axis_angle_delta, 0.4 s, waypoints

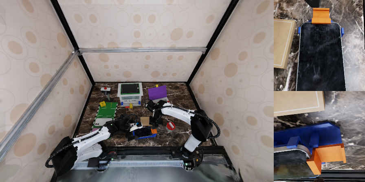R 163 -78 88, -27 12 -96, -16 -98 -8, 0. L 133 58 97, 8 -71 -70, -99 -13 2, 94. Camera -130 60 887, 64 -1 -76, -1 -100 0

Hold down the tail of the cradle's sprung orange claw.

right position: -1.5 -1.8 0.1; rotation: -0.92 0.40 -0.06 4.2
left position: 0.0 0.0 0.0; rotation: 0.47 -0.38 -0.80 0.2; gripper: 9.5
